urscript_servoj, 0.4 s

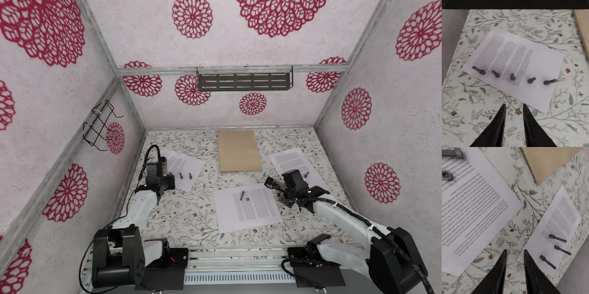R joints 23 65 34 -30 8 -35, 253 -220 78, 50 5 -86, 73 -56 39, 27. L joints 4 70 35 -15 1 0, 319 323 100, 65 3 -76, 6 -100 1, 28. Camera -125 61 880, 63 0 -77, -1 -100 -1
servoj([0.4035, 1.1369, 0.5893, -0.5183, 0.1428, -0.6109]) # right
rq_move(181) # right
servoj([0.0642, 1.2276, 0.6093, -0.2639, 0.0097, -0.0028]) # left
rq_move(180) # left

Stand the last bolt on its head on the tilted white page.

servoj([0.6625, 1.3967, 0.8392, -0.6917, 0.2166, -1.0595]) # right
rq_move(180) # right
